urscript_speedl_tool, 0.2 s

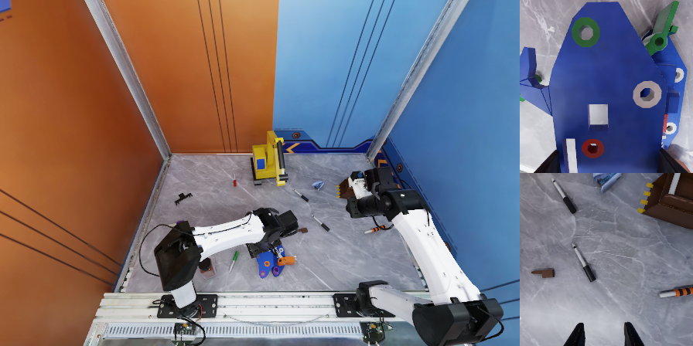R 327 656 396, -6 88 47, 99 0 14, 30. L 4 783 309, -9 98 18, 90 1 43, 71. Camera 874, 0 76 65, 100 0 0

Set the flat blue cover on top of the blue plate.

speedl(in_tool([0.000, 0.000, 0.000, 0.00, 0.00, 0.00]), a=5) # right
rq_move(173) # right
speedl(in_tool([-0.005, 0.104, 0.008, 0.01, -0.02, 0.01]), a=5) # left
rq_move(177) # left
